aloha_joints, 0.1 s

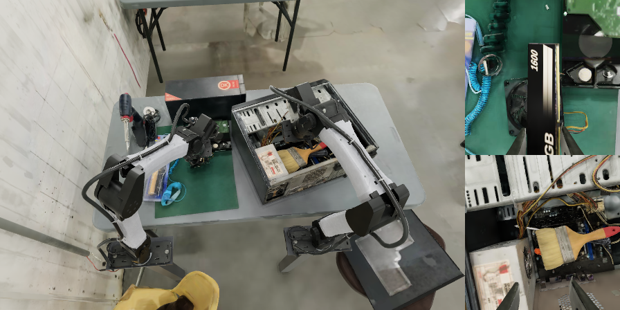R joints 20 80 87 -74 6 13, 293 -222 249, 42 4 -91, 10 -99 0, 44. L joints -38 104 75 -42 -15 -39, 349 100 91, 43 2 -90, 8 -100 2, 31. Camera -187 -2 979, 50 -3 -87, -7 -100 -1
[-0.659, 1.813, 1.313, -0.735, -0.269, -0.684, 0.33, 0.350, 1.390, 1.516, -1.284, 0.112, 0.226, 0.48]

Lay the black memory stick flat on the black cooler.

[-0.701, 1.848, 1.310, -0.773, -0.390, -0.929, 0.22, 0.350, 1.390, 1.516, -1.284, 0.112, 0.226, 0.49]
